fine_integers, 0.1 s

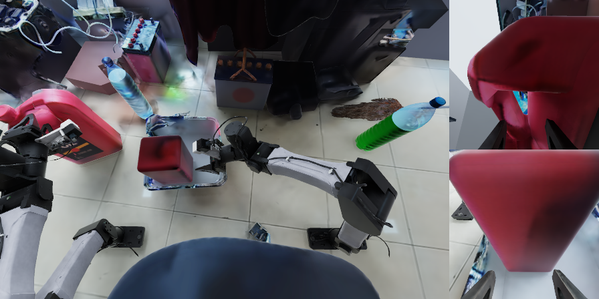R 252 95 152, -7 91 -41, 100 7 -3, 64. L 317 544 297, 92 36 -14, -13 -5 -99, 44. Camera 53 -2 749, 37 1 -93, 1 -100 -1
25192,9466,15244,-14584,-15327,-9197,6356,31692,54375,29669,-14772,10100,-8802,4369

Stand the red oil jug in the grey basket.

25192,9466,15247,-14577,-15326,-9205,6302,31904,54571,31653,-14041,9440,-8977,4419
